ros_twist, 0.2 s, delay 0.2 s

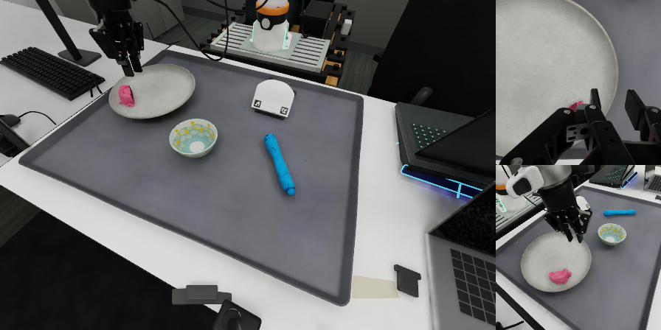R 595 -140 150, 23 9 -97, 95 21 24, 33. Camera 900 303 421, -51 -22 -83, -42 91 2

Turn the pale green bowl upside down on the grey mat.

twist: {linear: {x: 0.020, y: 0.055, z: -0.012}, angular: {x: 0.02, y: -0.05, z: 0.71}}
gripper: {position: 0.032}
